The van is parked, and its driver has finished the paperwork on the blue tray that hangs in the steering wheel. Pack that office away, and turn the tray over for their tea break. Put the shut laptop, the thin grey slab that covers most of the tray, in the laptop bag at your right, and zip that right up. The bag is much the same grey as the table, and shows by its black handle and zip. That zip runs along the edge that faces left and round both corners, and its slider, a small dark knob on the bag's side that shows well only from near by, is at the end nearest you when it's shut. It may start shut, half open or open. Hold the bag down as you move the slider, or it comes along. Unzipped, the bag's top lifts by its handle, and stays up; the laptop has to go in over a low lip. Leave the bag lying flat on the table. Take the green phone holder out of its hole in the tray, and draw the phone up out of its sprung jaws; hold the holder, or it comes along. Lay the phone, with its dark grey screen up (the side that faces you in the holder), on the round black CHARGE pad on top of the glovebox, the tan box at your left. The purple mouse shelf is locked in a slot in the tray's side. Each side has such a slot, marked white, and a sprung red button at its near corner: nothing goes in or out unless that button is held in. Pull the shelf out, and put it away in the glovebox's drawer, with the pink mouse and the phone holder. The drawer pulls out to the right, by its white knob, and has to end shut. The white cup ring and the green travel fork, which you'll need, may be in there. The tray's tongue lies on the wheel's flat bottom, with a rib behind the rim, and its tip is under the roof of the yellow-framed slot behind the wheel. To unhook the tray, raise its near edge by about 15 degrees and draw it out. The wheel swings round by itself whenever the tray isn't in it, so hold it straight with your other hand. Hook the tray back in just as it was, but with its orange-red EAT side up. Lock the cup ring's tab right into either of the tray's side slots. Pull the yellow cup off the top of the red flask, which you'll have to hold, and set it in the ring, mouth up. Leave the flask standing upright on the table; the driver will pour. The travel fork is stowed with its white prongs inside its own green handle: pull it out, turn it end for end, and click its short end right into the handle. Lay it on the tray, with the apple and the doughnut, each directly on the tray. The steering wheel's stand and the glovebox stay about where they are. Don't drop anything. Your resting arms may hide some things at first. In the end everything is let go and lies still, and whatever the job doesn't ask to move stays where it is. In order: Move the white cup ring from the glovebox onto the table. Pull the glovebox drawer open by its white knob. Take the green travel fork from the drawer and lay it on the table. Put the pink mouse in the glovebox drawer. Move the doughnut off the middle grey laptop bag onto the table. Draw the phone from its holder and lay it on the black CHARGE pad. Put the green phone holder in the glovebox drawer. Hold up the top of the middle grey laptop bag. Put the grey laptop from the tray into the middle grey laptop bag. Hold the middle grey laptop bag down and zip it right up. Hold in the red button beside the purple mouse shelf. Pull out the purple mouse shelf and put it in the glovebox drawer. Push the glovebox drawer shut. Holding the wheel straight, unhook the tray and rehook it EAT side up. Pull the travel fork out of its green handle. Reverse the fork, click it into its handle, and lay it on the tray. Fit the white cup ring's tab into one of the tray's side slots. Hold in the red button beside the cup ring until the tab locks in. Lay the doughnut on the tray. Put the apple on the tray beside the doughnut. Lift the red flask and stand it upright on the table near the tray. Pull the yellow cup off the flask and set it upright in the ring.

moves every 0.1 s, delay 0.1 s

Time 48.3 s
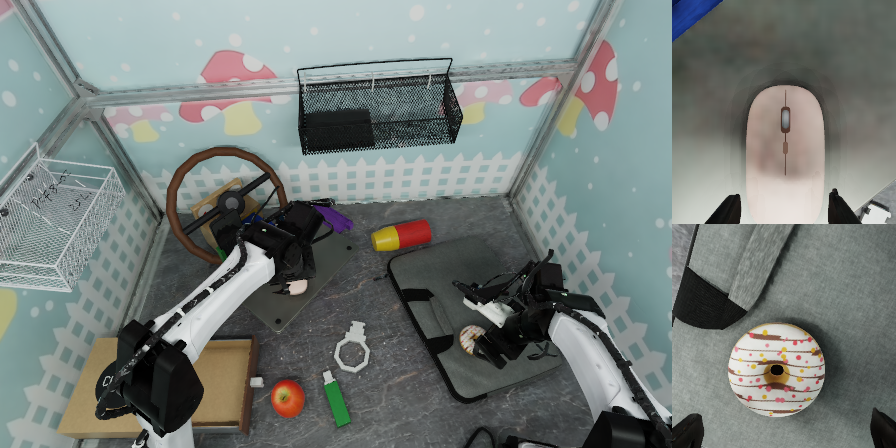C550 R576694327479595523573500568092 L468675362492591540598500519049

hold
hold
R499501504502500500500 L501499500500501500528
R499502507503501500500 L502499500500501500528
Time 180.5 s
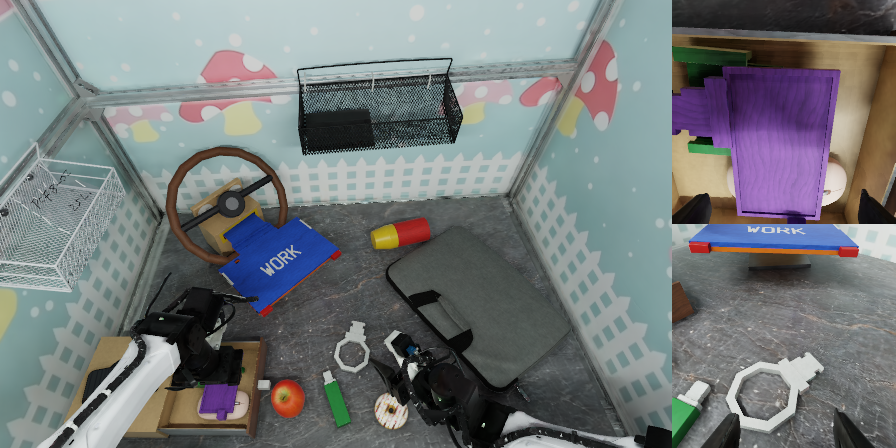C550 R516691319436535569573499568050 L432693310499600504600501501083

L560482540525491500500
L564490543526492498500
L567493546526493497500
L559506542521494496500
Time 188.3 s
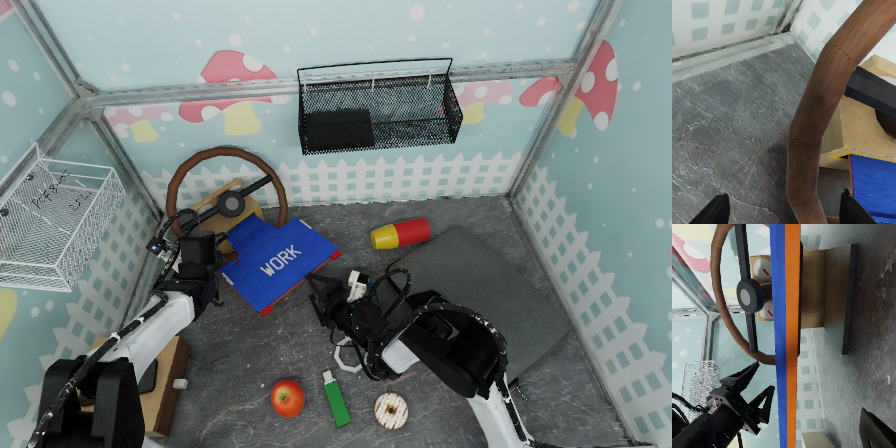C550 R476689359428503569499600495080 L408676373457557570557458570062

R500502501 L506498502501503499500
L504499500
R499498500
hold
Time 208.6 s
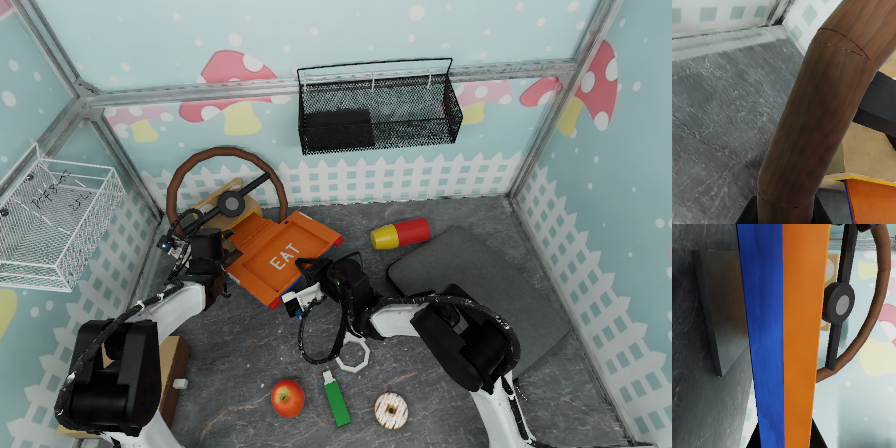C550 R469685374426517565485402509013 L407685383457555571554453569024

hold
hold
R502500501
R502500501
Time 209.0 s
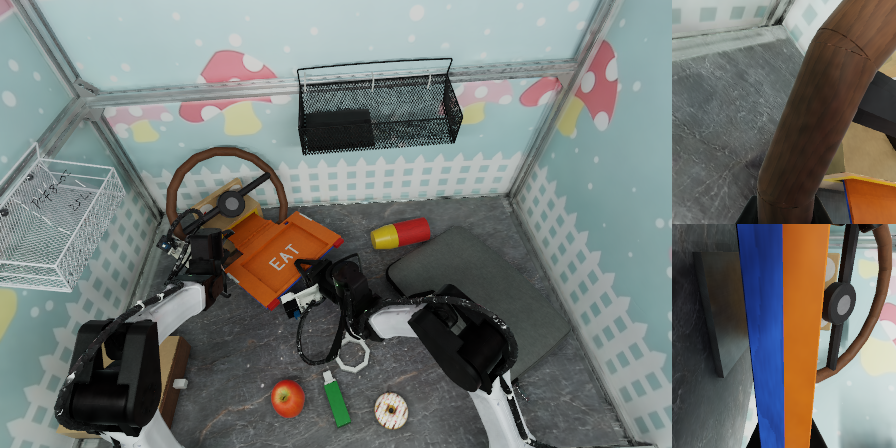C550 R469686374426517566486401509013 L407685383457555571554453569024

R502500501
R502500501
R501497500505501507490
R501493499511501513490
R501508499510501512490
R502519500508501509490
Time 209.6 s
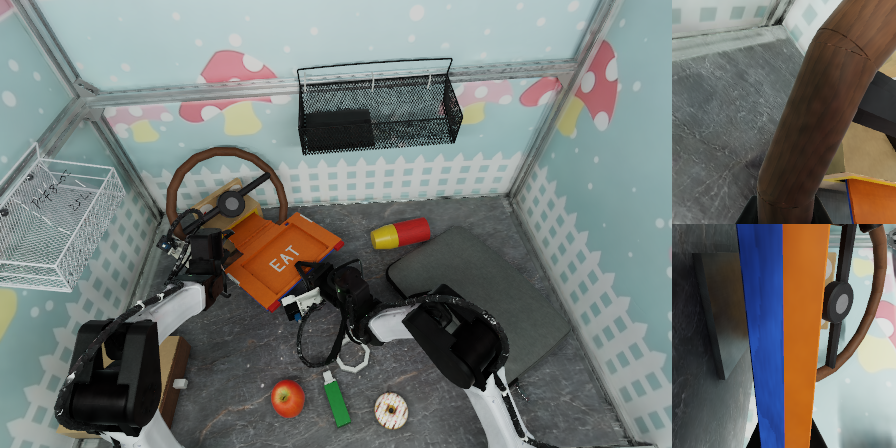C550 R469689373426509567492400505013 L407685383457555571554453569024

R502512500505500505490
R502507500503500502490
R502505500
R502505500
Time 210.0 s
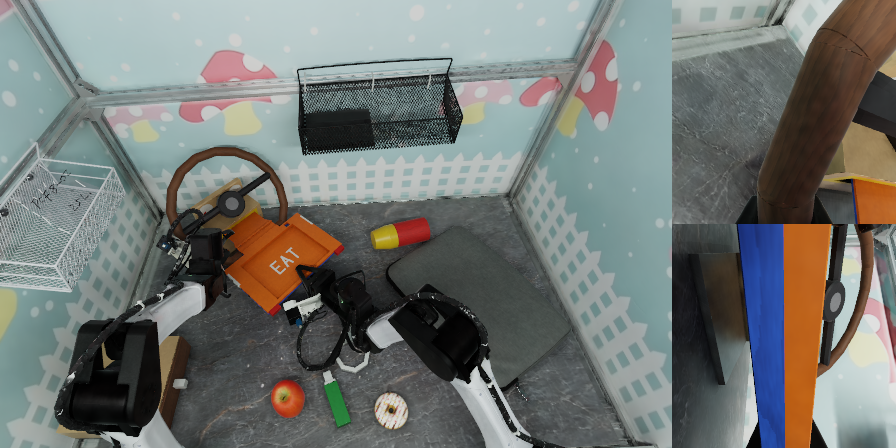C550 R469691373426503567497400501013 L407685383456555571554453569024

R502505500
R502505500
R502504500
R502505500
R502505500
R502505500
R502505500
R502504500
R502505500
R502505500501500499540 L501501500501499498538
R502505500501500499540 L501500500501499498538
R501507499499499498540 L500501499498502501531
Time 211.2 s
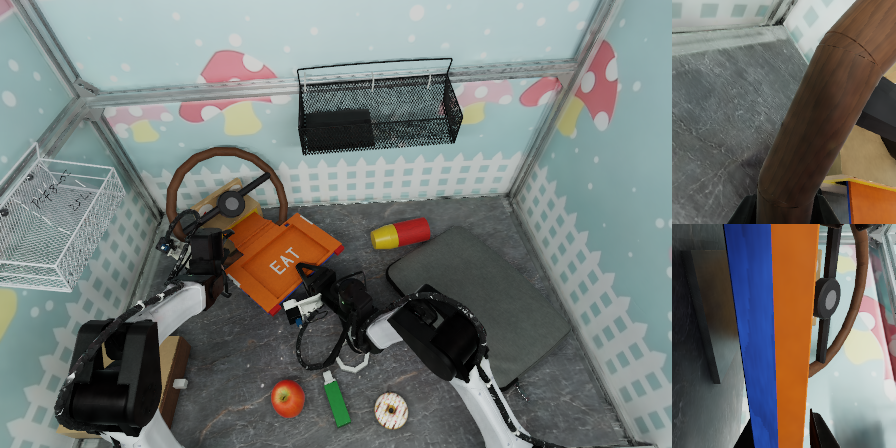C550 R470689374427499568500400498037 L407685383457554573548445569045

R497515496496497495530 L495506495491505508500
R495519495495497494524 L494507494489506510500
R495518495495497494510 L495506494489507511500
R495516495496497495500 L495506494489507511500
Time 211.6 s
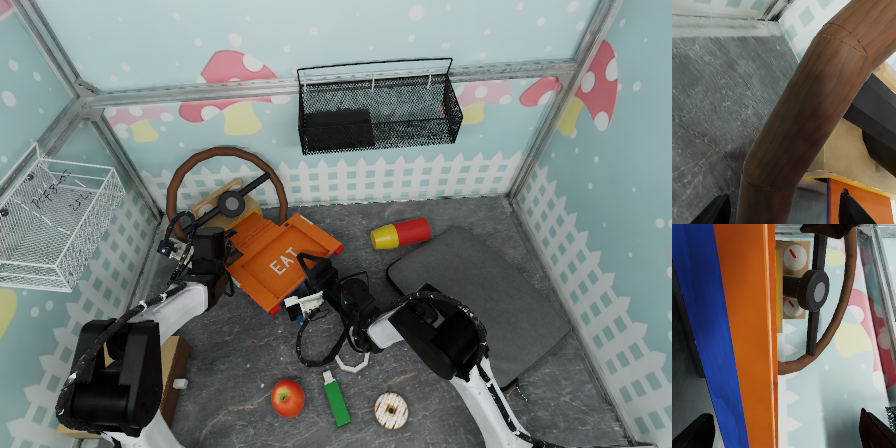C550 R471688375428497569501400496080 L409684384458553574544440567061

R496513495496497496500 L496504496491506510500
R497508496498498498500 L498503497493506509500
R498503498 L499501499495505507500
L500500499496504506500
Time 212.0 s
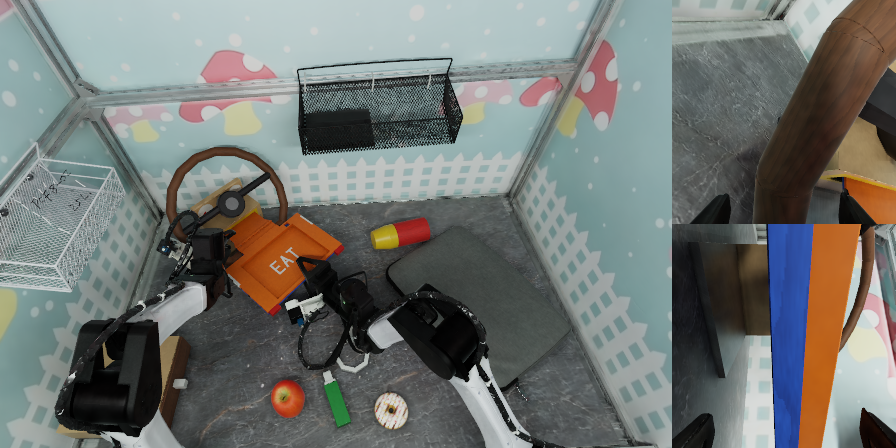C550 R470692374427502568497400500080 L408685383458555572548446569061

R503494496 L499500499497503504500
R508491492501500502500 L499501499498501502500
R517486485 L502497492498500501500
R522474481502499504500 L505495485498498500500
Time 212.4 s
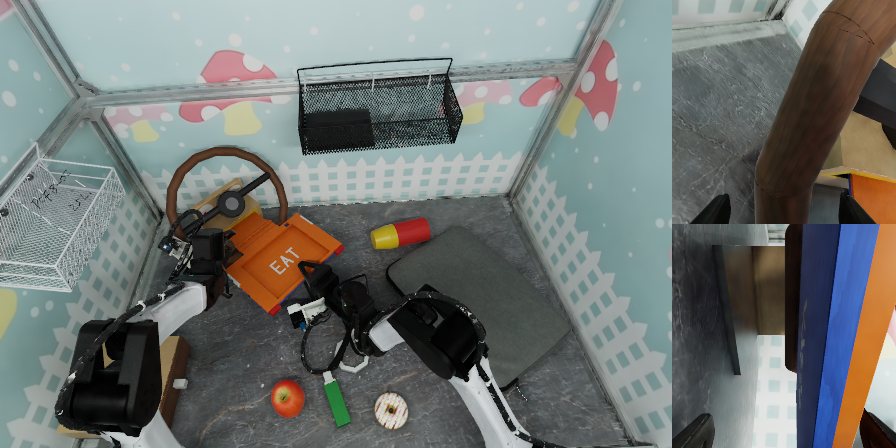C550 R472697372427507568494400504080 L408686382458556571553451570061

R526461479500499507500 L513486471497498500500
R528459478496499509500 L518477460497497500500
R537461480483501512500 L529474450495499501500
R544465482471503514500 L534476445493500501500
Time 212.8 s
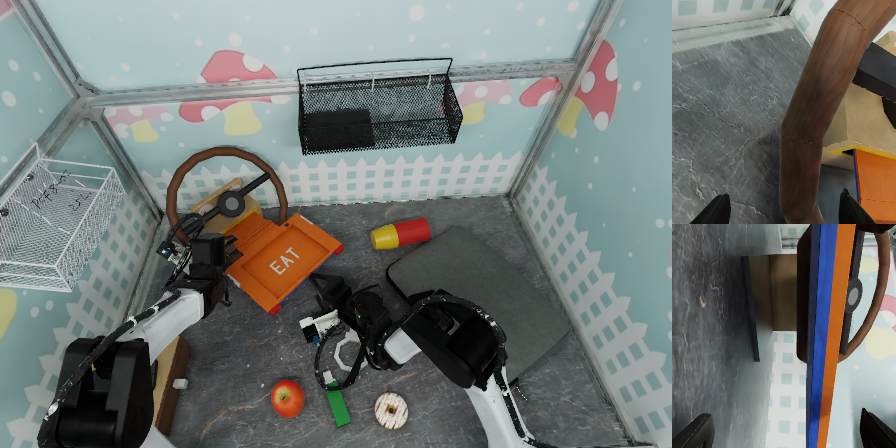C550 R480695363426512566493401510080 L411682374458558570554454571061

R551467481460504516500 L540486439488503502500
R554470479453505517500 L544494435484505503500
R556477478443505520500 L546497433482506504500
R556484477435505521500 L545497433481506504500
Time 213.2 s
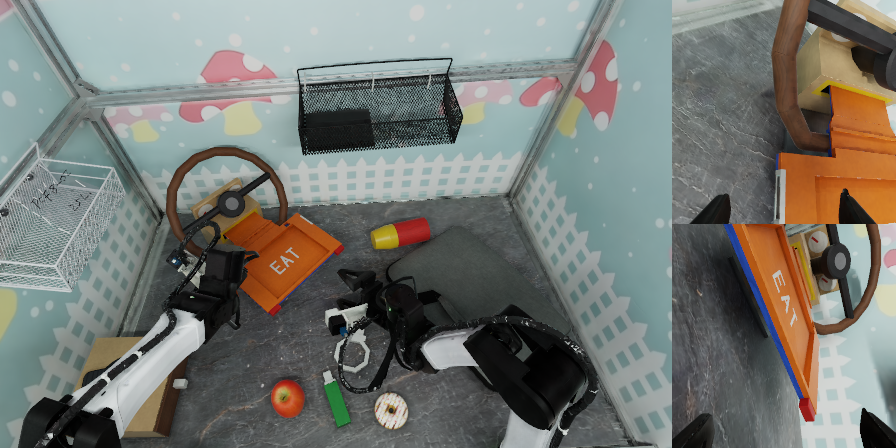C550 R497684357427523564509410543080 L427673357465563569562460568061

R554488481432505522500 L544495435482505504500
R550492482430504522500 L544489440485505503500
R544487488435504523500 L546491442487505502500
R541479491441504523500 L545496443488505502500
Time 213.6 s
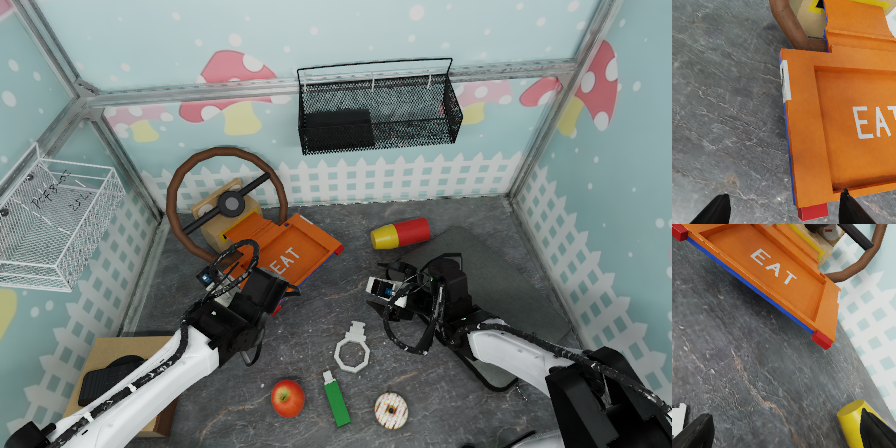C550 R516679355425540553533453582080 L446672338473574562573474563061

R532477494456503519500 L546506444488505502500
R525476498470503515500 L548514447487505503500
R511481498484501509500 L549525449487506503500
R504486499493500505500 L550530450486506502500
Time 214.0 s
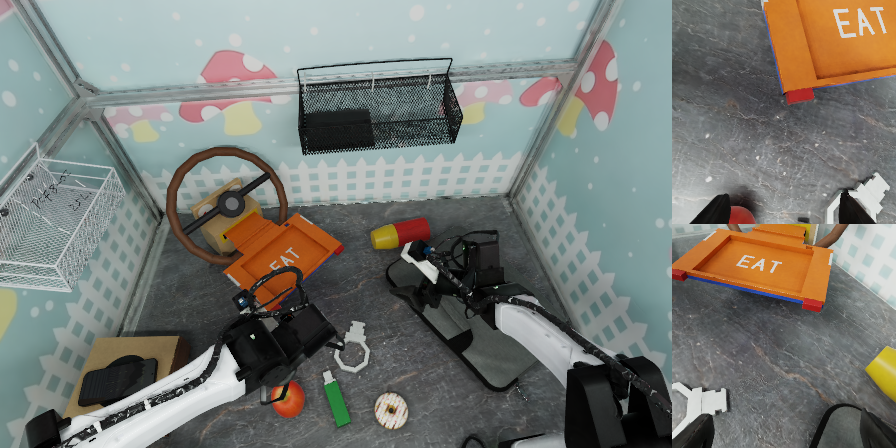C550 R529674356421544543545494589080 L465674321481580556582482554061

R500489499498499503500 L549533449486506501500
R499489501 L550533449486507501500
R500488502 L552533449486508501500
R500488502 L554533450487509501500
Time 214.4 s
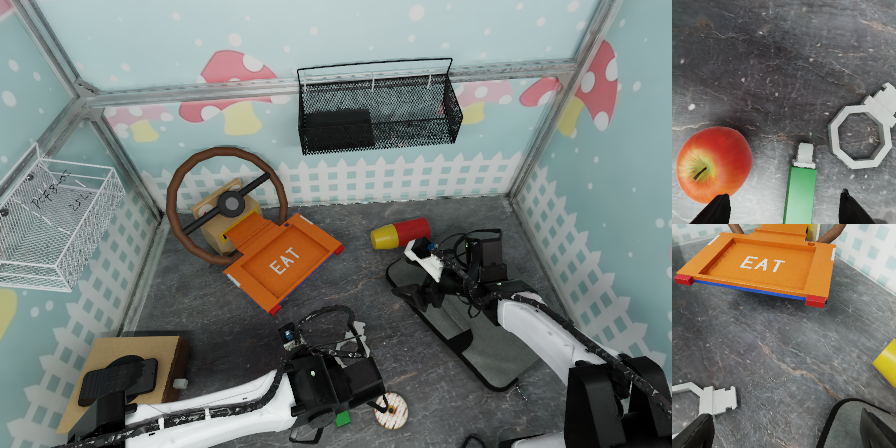C550 R529674356420545541545499589080 L483685305486587547589491544061

R500487502 L545535464490507500500
R500487502 L535537477493505499500
R500488502 L513535494496501501500
R500491501 L497534504498498503500
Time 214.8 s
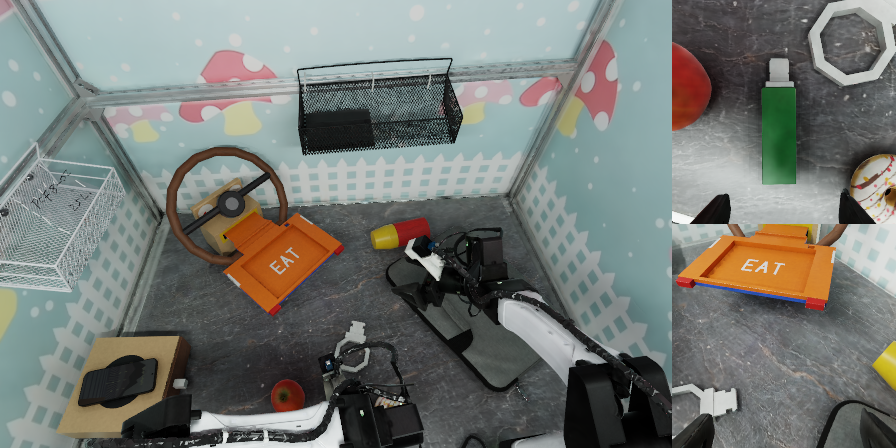C550 R529672356420544541545499589080 L497697293490592539594496534061

R500494500 L491525504499498504500
R500496499 L492516503500498504500
R500497500 L497508500
R500497500 L497506499500499503500
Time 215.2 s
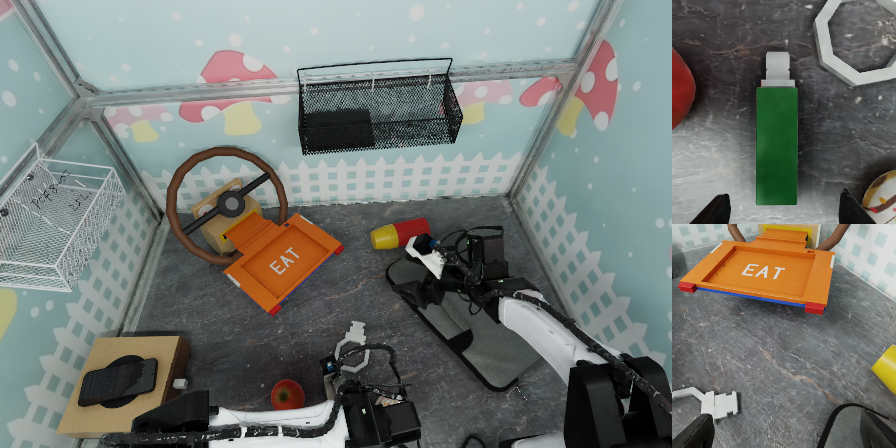C550 R529672356419543540545500589080 L496702294489592538594497535061

R500497500 L495506499500499504500
R500497500 L494506498500499504500
R500498500 L495505499500499503500
L495502499
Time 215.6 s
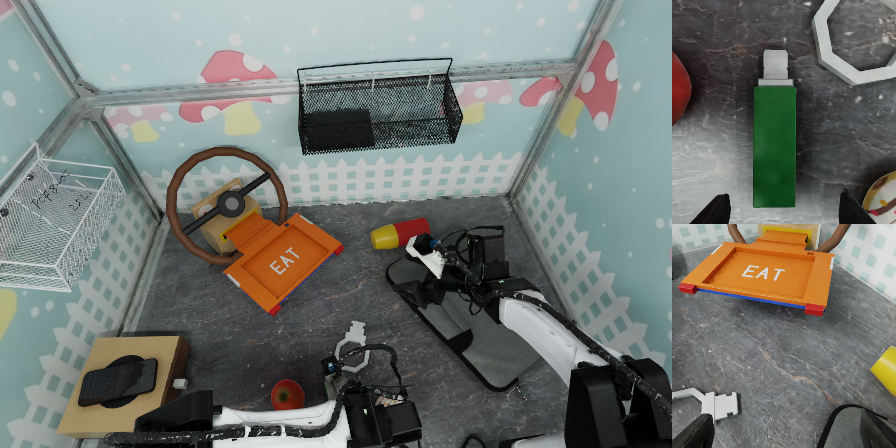C550 R529671356419543541545499589080 L496703294488592538594497535061

L495501499
L496501499
L497500500
L498500501
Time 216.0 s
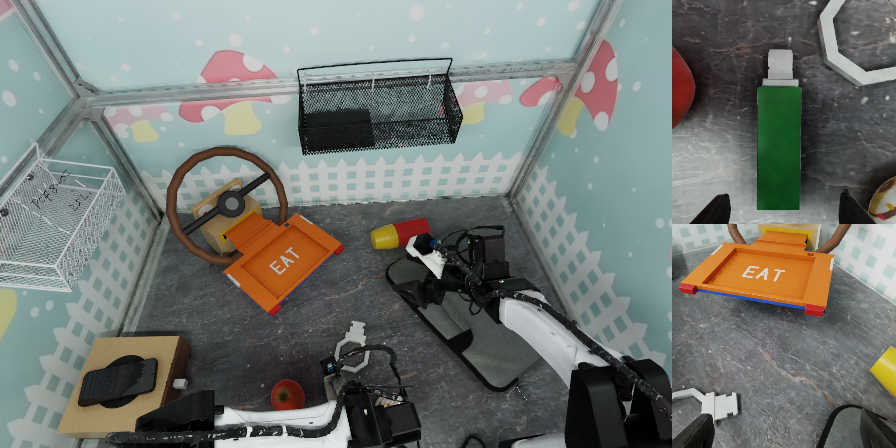C550 R529671356419543541545499589080 L495703294487592538594498535061

hold
hold
hold
L501505504501500499494
L503512508501501498494
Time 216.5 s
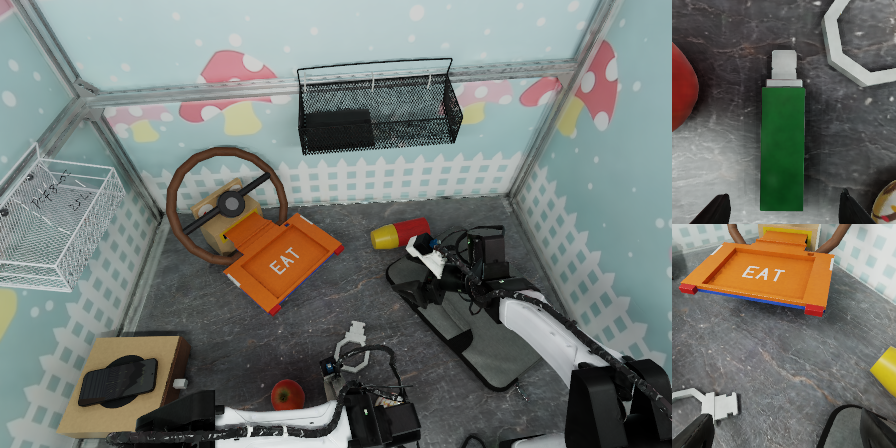C550 R529671356419543541545499589080 L495703294486592538593499536060

L502518510
L503520512
L500519511501500498500
L498519510501500499500
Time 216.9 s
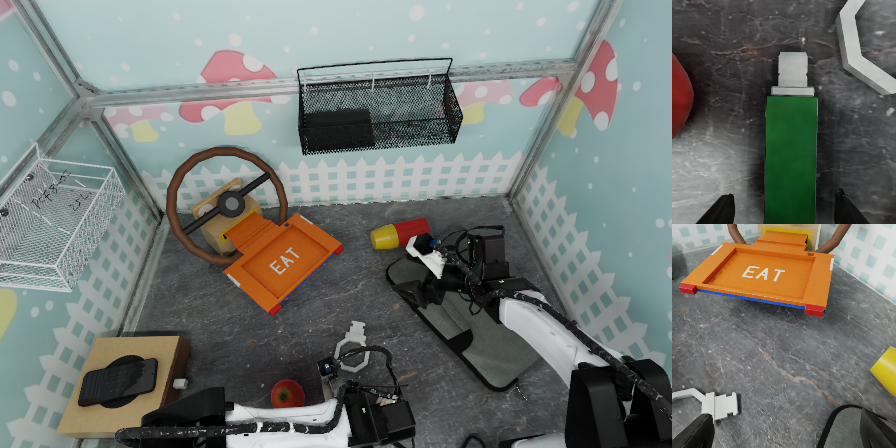C550 R529671356419543541545499589080 L493709296485591537593501536056

L500512508
L503506506
L507501505501501497500
L506500504501501497500
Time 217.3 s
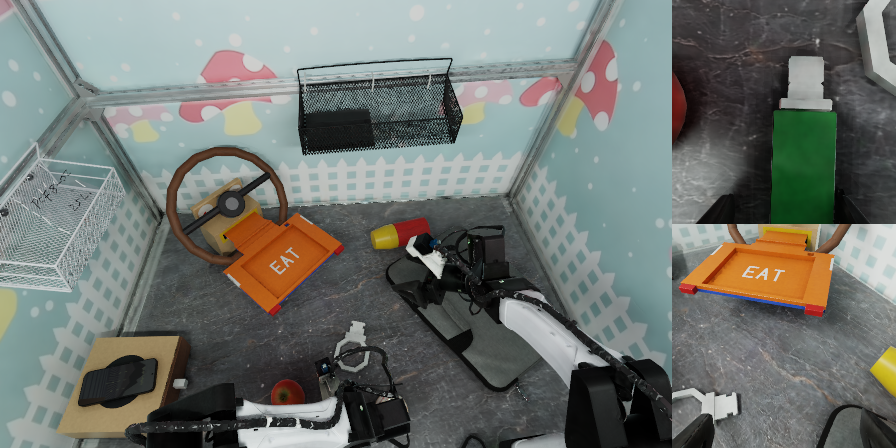C550 R529671356419543541545499589080 L491713297483591537593502537056

L505499504
L505499504
L504499503
L503499502
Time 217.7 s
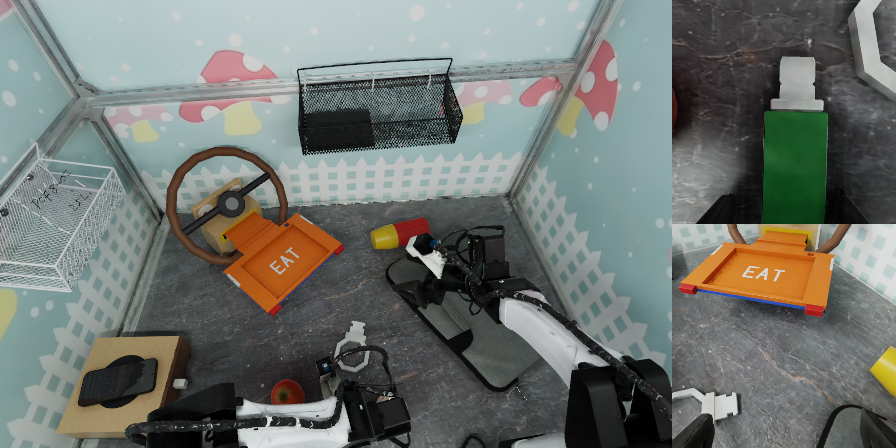C550 R529671356419543541545499589080 L492713297485591538593500537056

L502499501
hold
hold
hold
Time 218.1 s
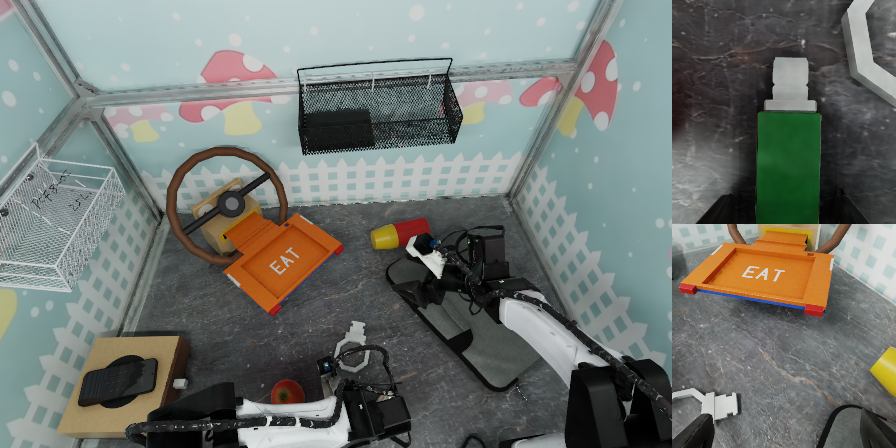C550 R529671356419543541545499589080 L493713298486591538593500536056

hold
R500500500500500500480 L500499500500500500460
R500500500500500500480 L499499500500500500460
R500499501500501501489 L497498499500499501462
L494496497499499503470
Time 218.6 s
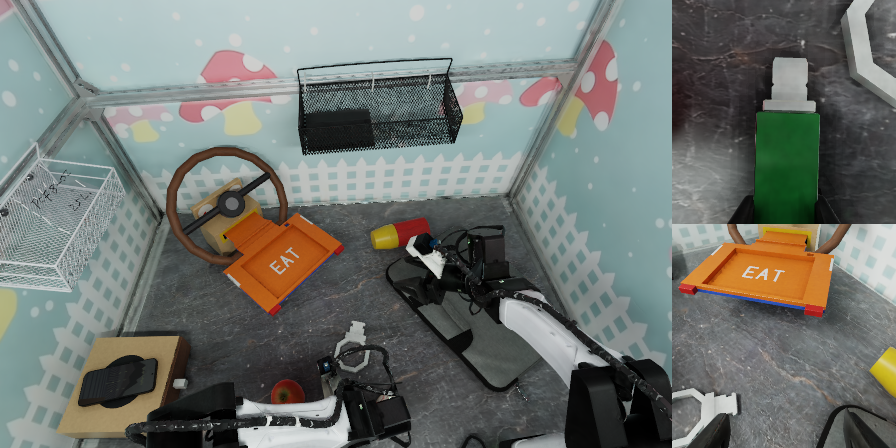C550 R529671356419543541545499589061 L493713298486591538593500536030

R498496501497503504500 L492483491499499504470
R497494501494504507500 L491470485499498506470
R492491495486508516500 L500453481499503504490
R487489489478512524500 L509439480499508502490
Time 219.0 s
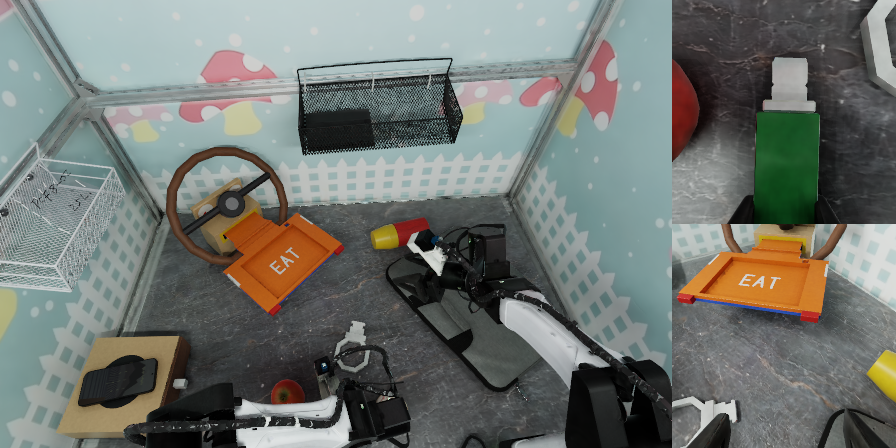C550 R529669357419540543548502588061 L490710296481591537593505537030

R483491479471514532500 L508432495499523500490
R479489476467514536500 L501432511499537500490
R481488477466516538500 L488441530499549502490
R482486480466517539500 L482449544500555502490
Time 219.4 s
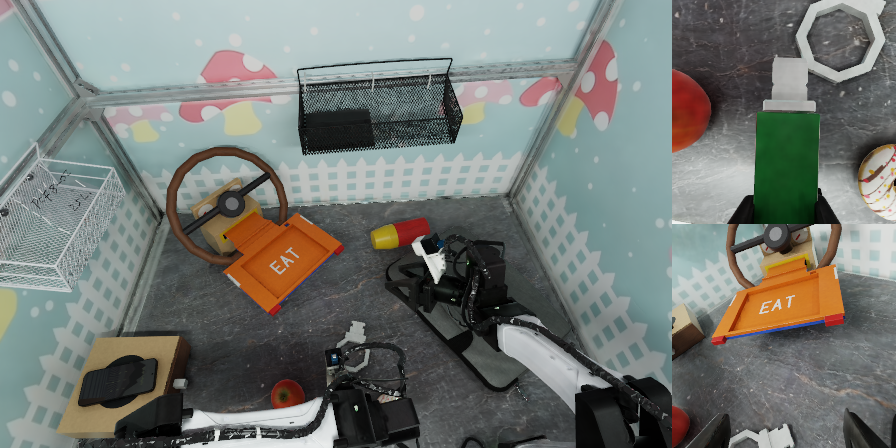C550 R523668350415528545552538576061 L494691296493591540599501515030

R485486482466519539500 L478460547499559503490
R487487483466520540500 L479467544498561502490
R489488485466522540500 L484467542498560500490
R491489486466523540500 L487465542499558497490
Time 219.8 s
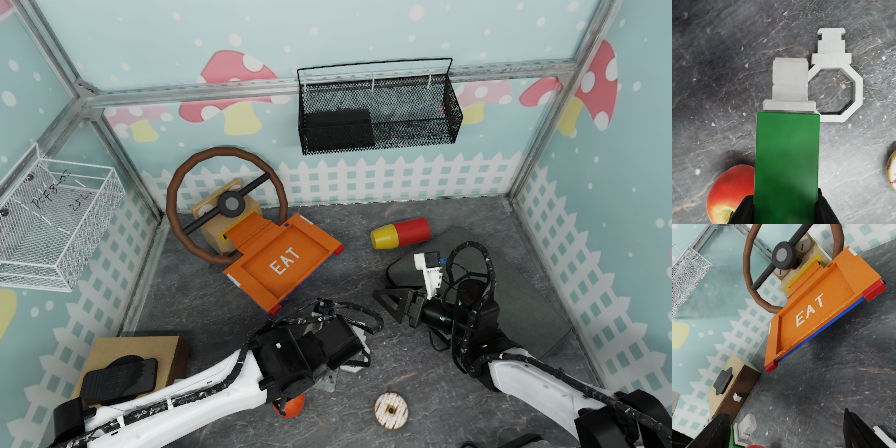C550 R515667341415513550541577548061 L482678313507592538596505471030

R492490486467523539500 L494464538501547494490
R494491485468522539500 L499463534503536492490
R487494490472519533500 L507476519502523493490
R480497496476515527500 L513488508501512494490
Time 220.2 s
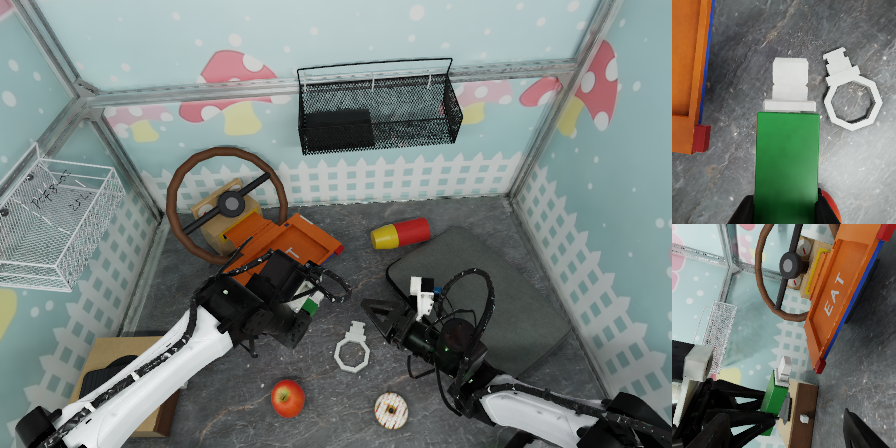C550 R507666332420503560515598516061 L474669328519593533581505441030

R477502509485510515500 L515493500500507494490
R476504519493506506500 L515492501501504494490
R486498519499505503500 L514492501501504494490
R494496511501503502500 L514492502501504494490
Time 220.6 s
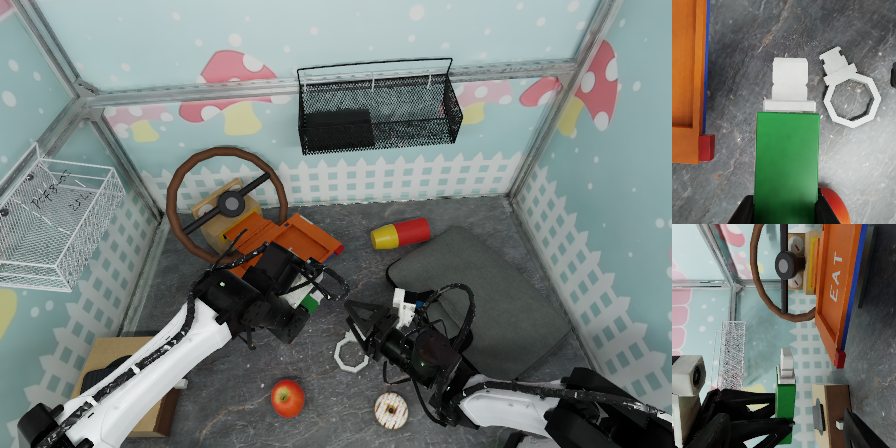C550 R498668332423502564502600499061 L474668329520593531577504437030

R501498504501503501500 L514491502501503494490
R502500503 L514491502501503494490
R501500503 L513491502502503494490
R502500503 L510493502502502495490
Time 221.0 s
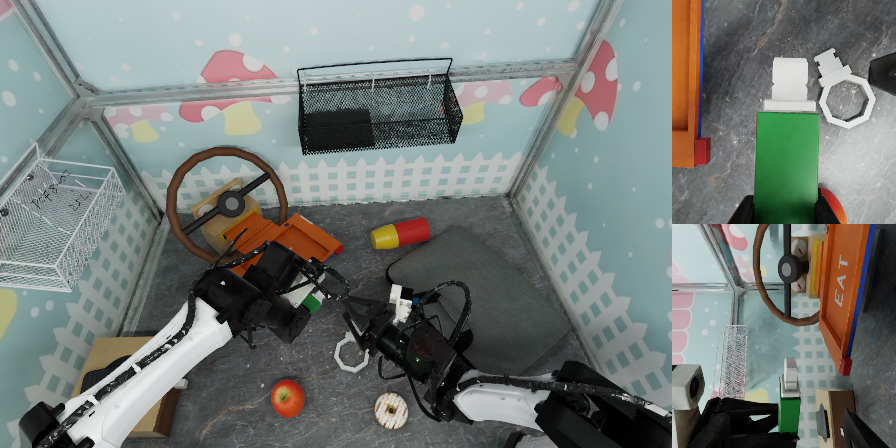C550 R497667334424501565501600499061 L475668329522593530576502435030

R501501503 L507495502502501497490
R501501502 L504496502
R500502501 L502497502
L501498502
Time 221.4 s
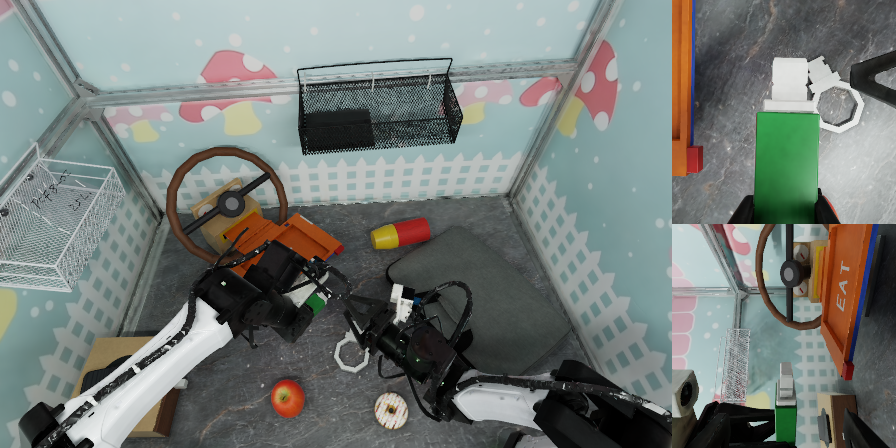C550 R497667334425500567501600500061 L477667329526592530575501434030

L500498501
L499499501
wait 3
R494501505500500500495
R488500510500500501495
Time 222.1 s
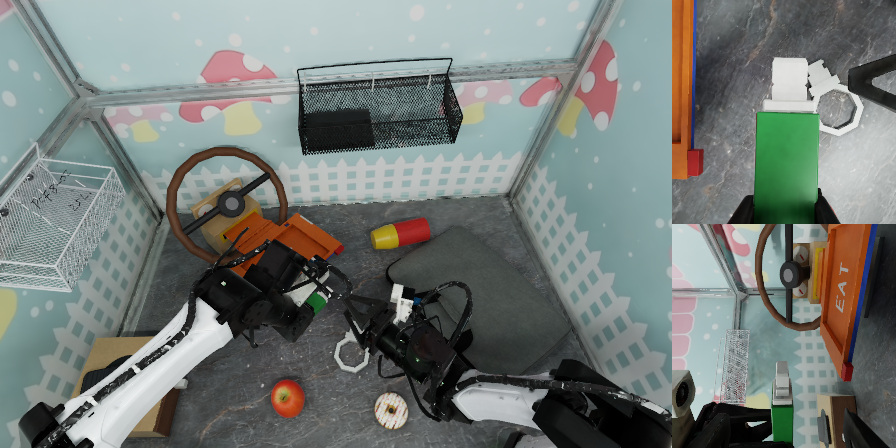C550 R497667335426501567501600500060 L477667329526591531575501434030

R483500514
R482497515499501502500
R482495515
R482495515
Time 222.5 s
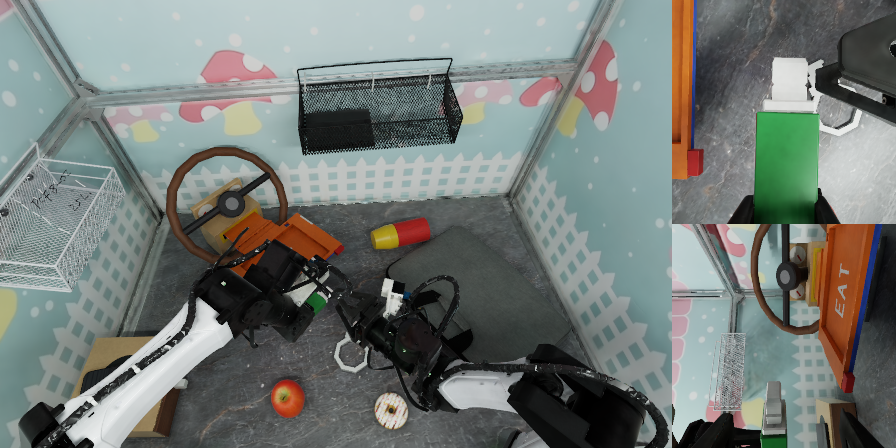C550 R492668339426501567501600500057 L477667329526591531575501434030

R487499509
R493502503
R498503499
R499503499
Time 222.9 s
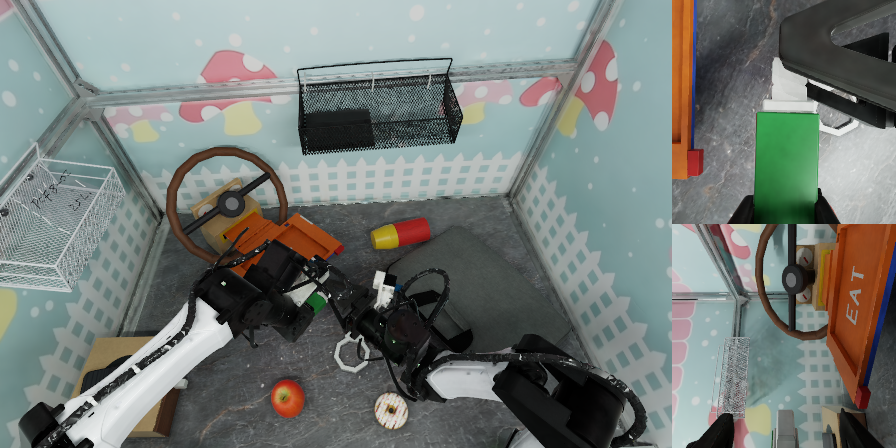C550 R489666343426499568500600500057 L477667329526591531575501434030

R499503499
R499503499
R499503499
R499503499
R500503500
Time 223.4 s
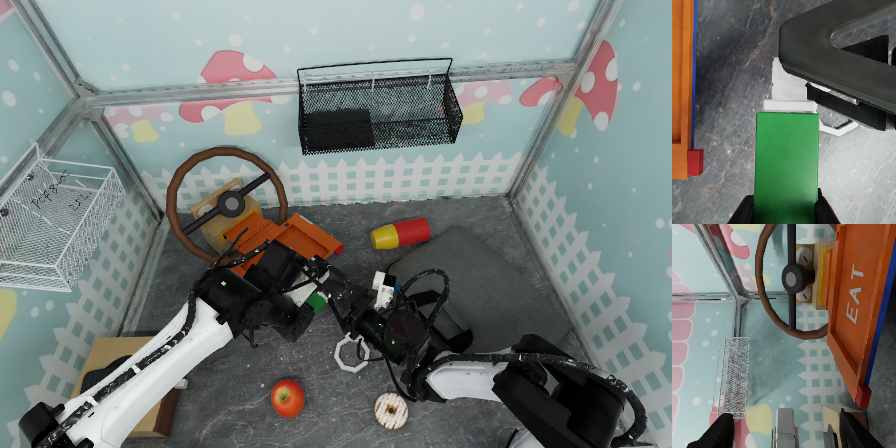C550 R489666343426500568499600500057 L477667329526591531575501434030

R500502500
hold
hold
hold
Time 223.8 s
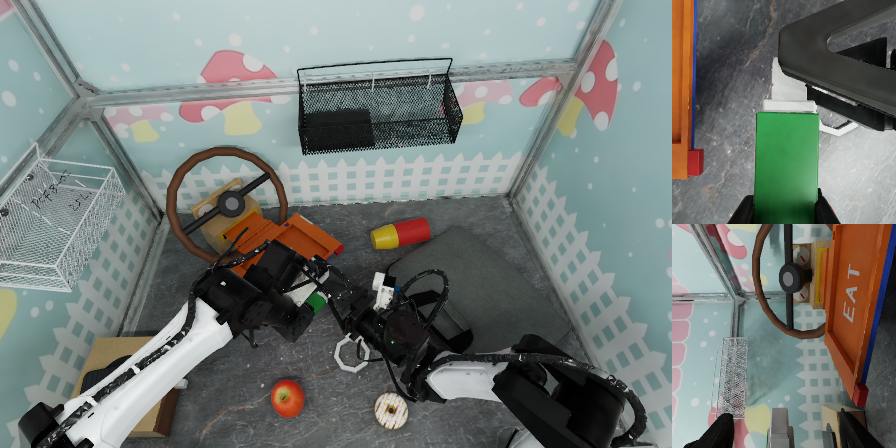C550 R489667343426501568499600498057 L477666329526591531575501434030

hold
hold
R500499500500500500460
R500499500500500500460
R500499500500500500463
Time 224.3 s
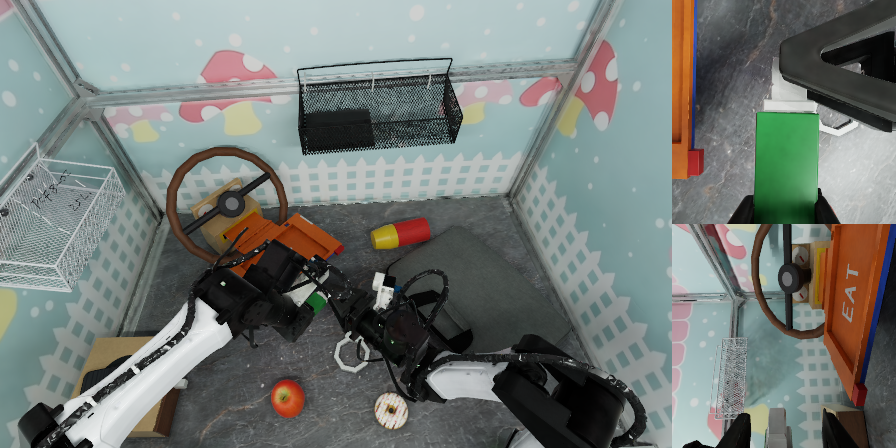C550 R489667343426501568500600498018 L477666329526591531575501434030

R500499500501500500482
R501503500500500499491
R500503499500499499492
R502503502500499499492
R505503505
R508503508500498499492
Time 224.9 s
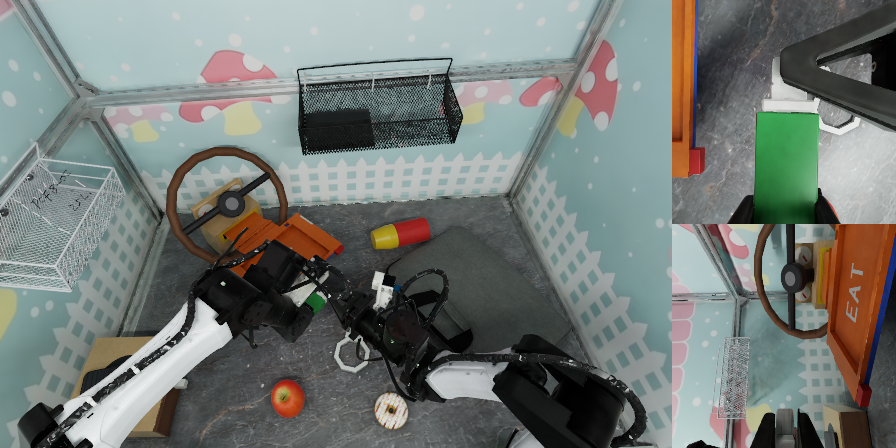C550 R488666343426500567499600499010 L477666329526592531575501434030

R511503512
R515504516
R518505519499502499492 L498501498
R516507517499503498492 L497502496498501502490
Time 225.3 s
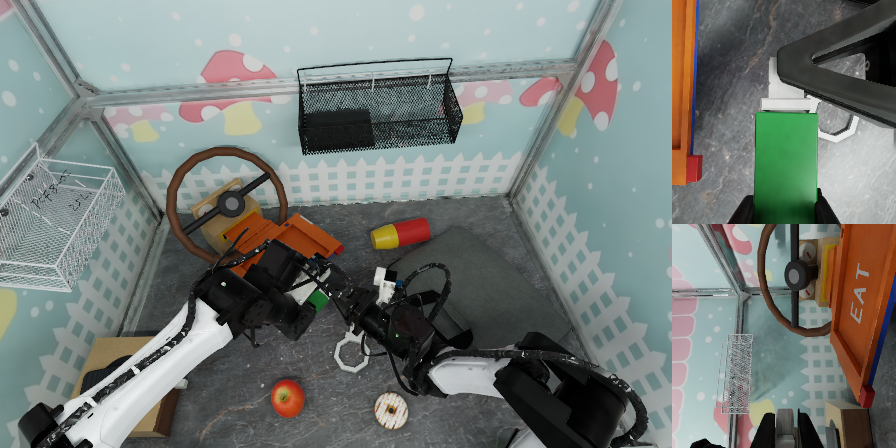C550 R490665344424498565498600500010 L479665330528590533576500435030

R513509514498504498492 L495504493497501503490
R513510514498505498492 L494504493496501503490
R512510513498506498492 L495504494497501503490
R513510514498506498492 L495503494497501503490
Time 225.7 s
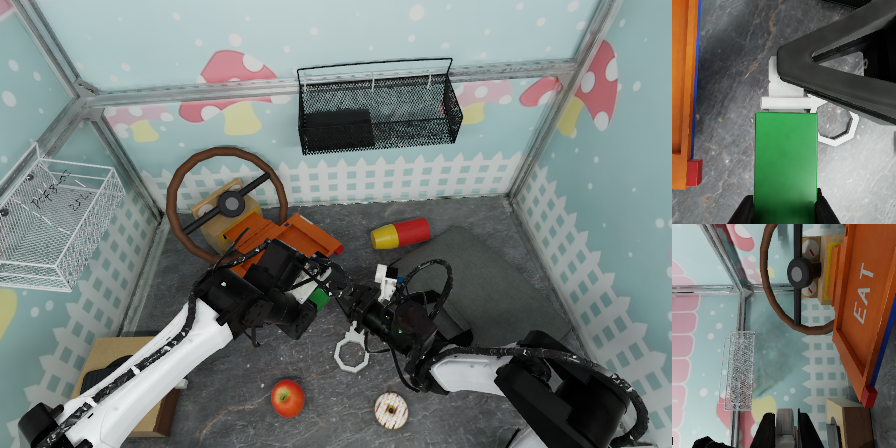C550 R490664345422497563497600501010 L479665330529590534576500435030

R513510514498506497492 L495504495497501502490
R512510514498506497492 L496504495497501502490
R512511513498507497492 L496504495497501502490
R510510512498506497492 L497504496
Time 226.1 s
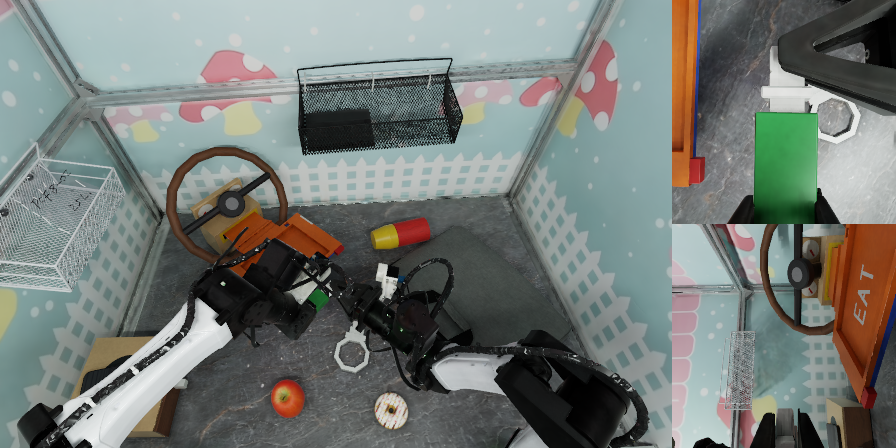C550 R492666347424499565498600500010 L478666329526591532575501434030

R499501498 L505500502
R494496492502498501492 L508498506502499496490
R494495493502498501492 L508498506503499496490
R495495494 L508498506503499496490
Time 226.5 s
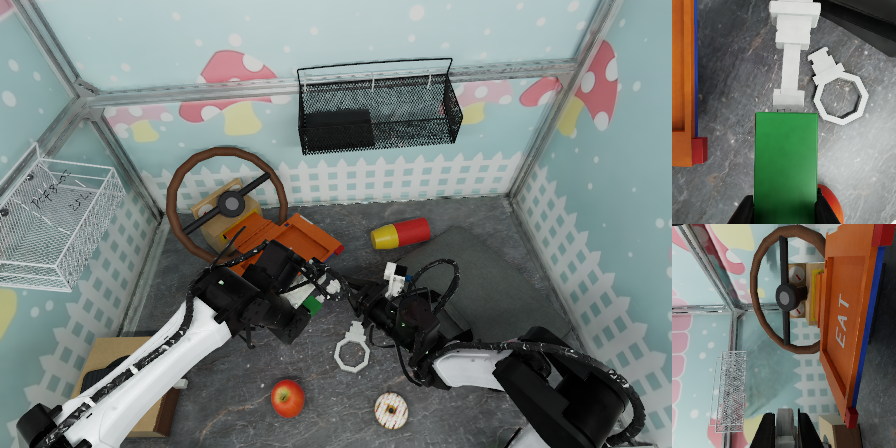C550 R495668350428502569500600497010 L475667328523593529575502434030

R496496494501497501492 L508498506503499496490
R496496494501497501492 L508498506502500496490
R495496494501496501492 L507498505502500497490
R495497494501497500492 L506499503502501497490
